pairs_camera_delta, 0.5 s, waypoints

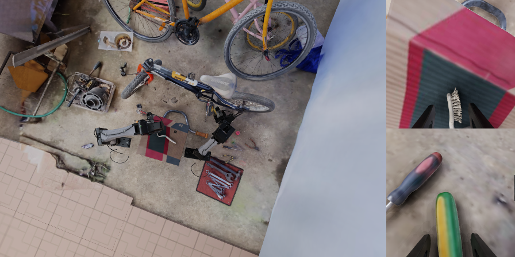R 214 -143 1436, -26 -62 74, 89 -45 -7, 50. L -265 5 1147, 7 3 100, 97 -24 -6, 42. Camera 1445, 1 -8 -100

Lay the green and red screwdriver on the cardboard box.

R: position x=+2 y=-1 z=+6 rotation rx=-1.4 ry=+0.4 rz=+1.8 grip=-1 | L: position x=+4 y=+1 z=+6 rotation rx=-0.3 ry=+1.0 rz=-0.1 grip=-1
